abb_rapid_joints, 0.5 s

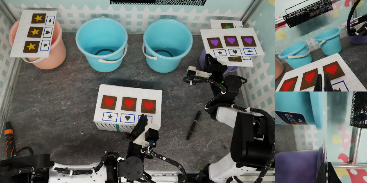R joints -10 101 40 61 -18 -89, 478 -331 188, 99 15 0, 0 0 100, 3. L joints -84 96 44 52 -71 20, 203 -52 213, 98 -21 0, -20 -92 -34, 0. Camera 3 -1 873, 42 -4 -91, -1 -100 5
T_ROB_R: MoveAbsJ [-9.8,101.3,40.3,61.1,-18.0,-88.5], vmax, fine, tool0;
T_ROB_R: g_MoveTo 2.6;
T_ROB_L: MoveAbsJ [-83.8,96.4,44.1,51.5,-70.6,19.7], vmax, fine, tool0;
T_ROB_L: g_MoveTo 0.0;

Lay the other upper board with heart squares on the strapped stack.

T_ROB_R: MoveAbsJ [-9.8,101.3,40.2,61.2,-18.0,-88.5], vmax, fine, tool0;
T_ROB_R: g_MoveTo 0.0;
T_ROB_L: MoveAbsJ [-77.0,86.2,45.5,40.1,-68.5,29.6], vmax, fine, tool0;
